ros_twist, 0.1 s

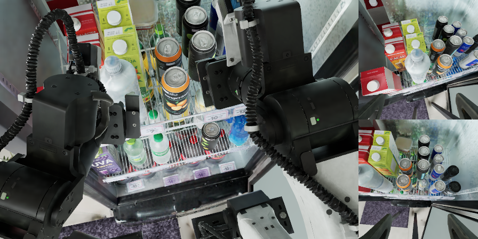R 229 -154 746, 67 0 -74, 4 -100 4, 74. L 239 53 711, 74 -22 -63, -27 -96 2, 94. Camera -17 -15 1210, 35 -8 -93, -23 -97 0

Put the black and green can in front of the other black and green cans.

right_twist: {linear: {x: 0.015, y: -0.063, z: 0.128}, angular: {x: 0.03, y: -0.34, z: -0.15}}
right_gripper: {position: 0.075}
left_twist: {linear: {x: 0.001, y: -0.059, z: -0.132}, angular: {x: 0.03, y: 0.04, z: -0.16}}
left_gripper: {position: 0.094}
